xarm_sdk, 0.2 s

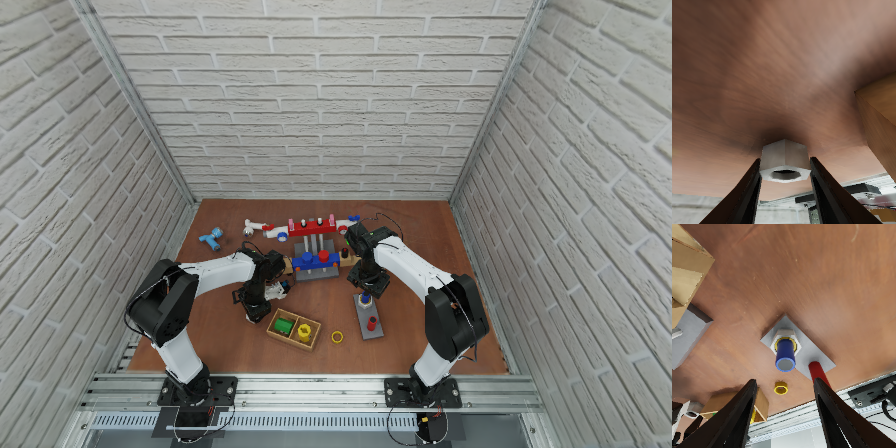R 252 -161 110, -2 2 -100, -58 -82 0, 57. L 212 193 23, -15 21 -97, -82 -57 0, 45. Camera -140 -73 889, 64 1 -77, 1 -100 0
right.set_servo_cartesian([252.2, -161.5, 109.7, -179.7, 1.4, -35.1])
right.set_gripper_position(552)
left.set_servo_cartesian([212.4, 193.1, 22.6, 179.9, 15.2, -54.9])
left.set_gripper_position(437)

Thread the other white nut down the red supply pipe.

right.set_servo_cartesian([238.5, -146.9, 134.3, -165.5, 1.9, -37.6])
right.set_gripper_position(639)
left.set_servo_cartesian([212.5, 193.3, 22.6, 179.9, 15.2, -54.9])
left.set_gripper_position(4)
